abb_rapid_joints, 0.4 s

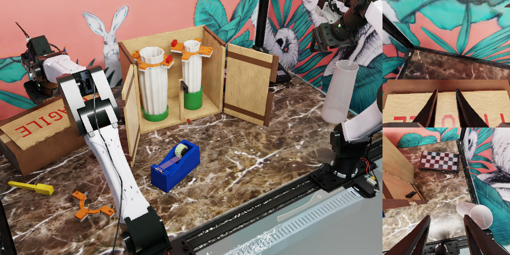R joints -23 57 74 -71 -8 -10, 223 -372 273, 59 -11 -80, -18 -98 0, 63. L joints 3 133 120 -33 -7 -7, 613 357 129, 67 16 -73, 23 -97 0, 35. Camera -474 480 797, 67 -40 -62, -51 -86 0
T_ROB_R: MoveAbsJ [-22.7,56.5,74.4,-70.9,-7.8,-10.0], vmax, fine, tool0;
T_ROB_R: g_MoveTo 62.7;
T_ROB_L: MoveAbsJ [3.3,132.9,119.7,-33.2,-7.4,-7.2], vmax, fine, tool0;
T_ROB_L: g_MoveTo 34.6;

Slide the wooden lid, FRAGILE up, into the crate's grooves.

T_ROB_R: g_MoveTo 63.5;
T_ROB_L: MoveAbsJ [3.6,134.4,121.5,-34.4,-7.0,-7.2], vmax, fine, tool0;
T_ROB_L: g_MoveTo 33.6;
